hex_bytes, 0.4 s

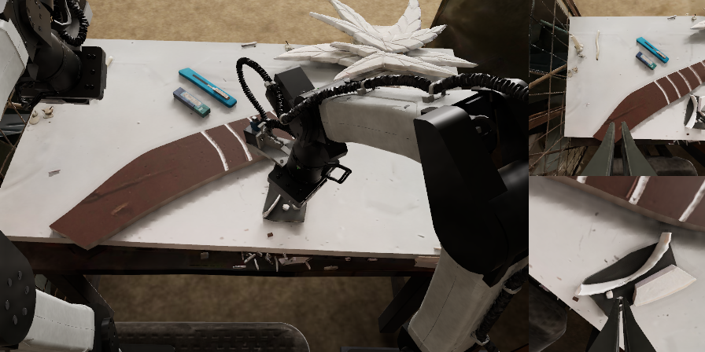R 61 662 394, -12 99 8, 66 2 75, 4. L -243 487 456, 1 89 46, 100 0 -2, 9. Camera 692, 2 84 54, 100 -2 0

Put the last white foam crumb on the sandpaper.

7EE7F485F800800800FE9800800800800800800E8E
